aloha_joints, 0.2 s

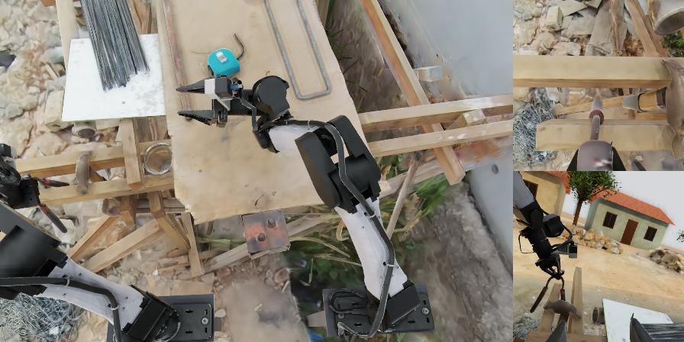R joints 28 141 89 75 -62 2, 427 167 199, -4 98 18, 95 -2 30, 44. L joints 56 117 71 -15 28 42, 323 567 31, 62 9 -78, 13 -99 -1, 17. Camera -22 23 872, 39 0 -92, -4 -100 -1
[0.970, 2.049, 1.232, -0.267, 0.486, 0.724, 0.19, 0.487, 2.464, 1.549, 1.303, -1.084, 0.040, 0.48]

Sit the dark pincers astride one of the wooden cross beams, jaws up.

[0.961, 2.112, 1.217, -0.220, 0.480, 0.715, 0.00, 0.487, 2.464, 1.549, 1.303, -1.084, 0.040, 0.49]
